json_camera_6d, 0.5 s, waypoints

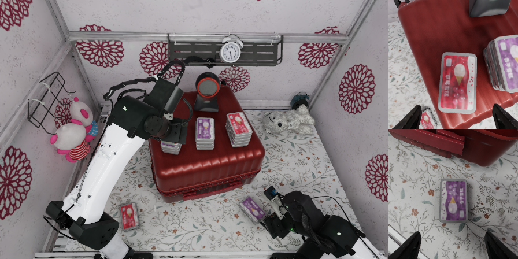R 258 293 765, -36 15 92, 80 -46 39, 80. L -79 5 676, 9 11 99, 99 14 -10, 86. Camera 879, 1 -64 -77
{"right": {"position": [0.258, 0.293, 0.765], "rotation": [-0.482, -0.875, -0.045, 0.798, -0.459, 0.389], "gripper": 0.080}, "left": {"position": [-0.079, 0.005, 0.676], "rotation": [0.148, -0.985, 0.094, 0.985, 0.138, -0.103], "gripper": 0.086}}

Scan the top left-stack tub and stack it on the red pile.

{"right": {"position": [0.258, 0.293, 0.765], "rotation": [-0.482, -0.875, -0.044, 0.799, -0.459, 0.389], "gripper": 0.080}, "left": {"position": [-0.068, -0.007, 0.694], "rotation": [0.202, -0.978, 0.056, 0.970, 0.191, -0.151], "gripper": 0.088}}
